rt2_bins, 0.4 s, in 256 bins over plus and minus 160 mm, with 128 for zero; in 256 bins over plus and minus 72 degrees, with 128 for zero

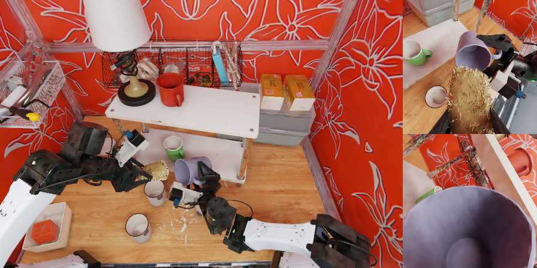R 259 -34 234, 93 36 1, 16 -44 89, 78. L 205 103 325, 29 -67 -68, -80 -56 22, 42. Camera -126 -55 882, 64 0 -76, -1 -100 -1

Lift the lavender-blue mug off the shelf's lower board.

0 128 128 128 128 128 128 72 128 128 128 128 128 128 168
